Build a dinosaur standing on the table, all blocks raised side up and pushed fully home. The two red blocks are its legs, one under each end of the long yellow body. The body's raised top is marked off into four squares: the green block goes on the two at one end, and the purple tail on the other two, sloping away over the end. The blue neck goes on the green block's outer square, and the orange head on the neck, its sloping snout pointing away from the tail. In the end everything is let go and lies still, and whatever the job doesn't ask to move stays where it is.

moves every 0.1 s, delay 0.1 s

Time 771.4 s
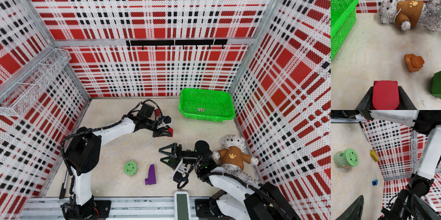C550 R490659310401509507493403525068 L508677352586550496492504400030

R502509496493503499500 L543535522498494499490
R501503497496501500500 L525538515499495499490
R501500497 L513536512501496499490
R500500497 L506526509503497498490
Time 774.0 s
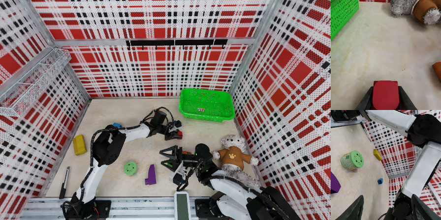C550 R491662308401511509493406532068 L521698358587549500499503400030

L499511499
L499508499
L499506499
L500504499
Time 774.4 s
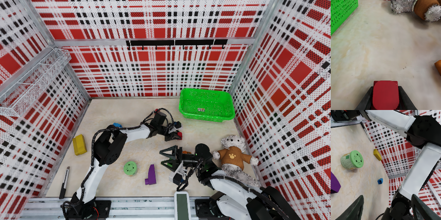C550 R491662308401511509493406532068 L521700358587549500499503400030

L499504499
L499504499
L499504499
L499504499
L499504499
L500504498
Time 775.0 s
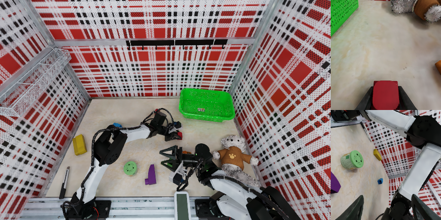C550 R491662308401511509493406532068 L521700358588548501499503400030

L500504498
L499504498
L499504498
L499504498
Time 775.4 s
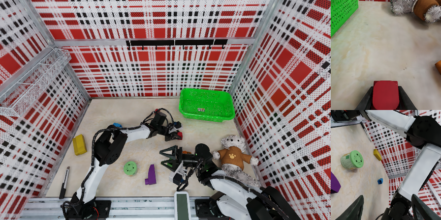C550 R491662308401511509493406532068 L522700358588548500499503400030

R509497506497504502500 L500502499499500501540
R518494512494507504500 L500500500500500500540
R529489519490511506500 L500500500500500500534
R536483524488513509500 L500494501
R541479525486514511500 L501488502
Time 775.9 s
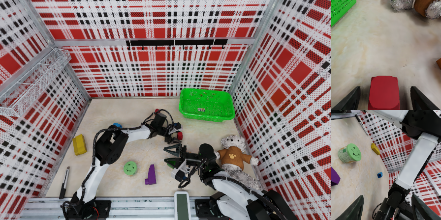C550 R497661313402509519499407537068 L521702357587549499498501400069

R544479525483514513500 L501485502
R546478525481515513500 L502470503504500497500
R546478524481514514500 L502456504506500495500
R545477524481514514500 L499452504507500495500
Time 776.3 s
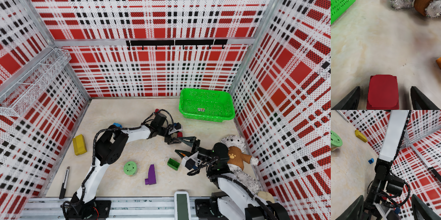C550 R512656324408502539518414548068 L521703357587550499498500400070

R545476526481514515500 L496448505507500494500
R544473528482514514500 L492445504507500494500
R544472529483514514500 L488447505507500495500
R539477526484513513500 L481448505506500495500
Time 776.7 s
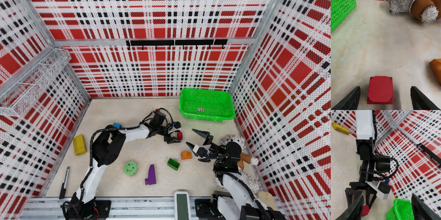C550 R528650333417499556539427556068 L520698356587549499498501400070

R536483524483511512500 L477447505507500496500
R528488519485509510500 L473446506506498497500
R524489516487508509500 L472444508506495497500
R515493510491505507500 L466451519504485500487
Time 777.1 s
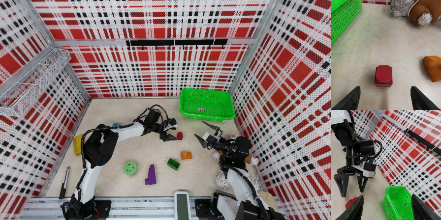C550 R538645341425499566552438558068 L513691357587549501501500400070

R510495506493503505500 L460460530502476503487
R507496505496502503500 L451471548500464507492
R506494504497501502500 L444478560498456509500
R505493504 L440482567497450511500
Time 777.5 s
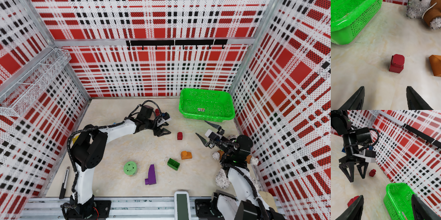C550 R540646342426500568556443560068 L501686364582554517522498402057

R505492504 L438484569497448511500
R505493504 L443483568498450511500
R504494503 L449480568500452510500
R502497501 L464489561500458509500
